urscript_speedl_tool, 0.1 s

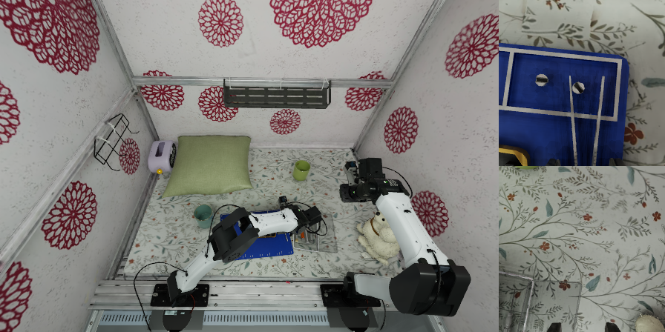R 388 671 446, 2 86 51, 100 -5 4, 27. L 160 850 407, -10 87 48, 98 0 19, 32. Camera 868, 1 75 66, 100 -2 0

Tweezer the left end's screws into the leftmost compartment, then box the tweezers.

speedl(in_tool([0.000, 0.000, 0.000, 0.00, 0.00, 0.00]), a=5) # right
rq_move(178) # right
speedl(in_tool([-0.003, -0.003, -0.002, 0.00, 0.00, 0.00]), a=5) # left
rq_move(165) # left
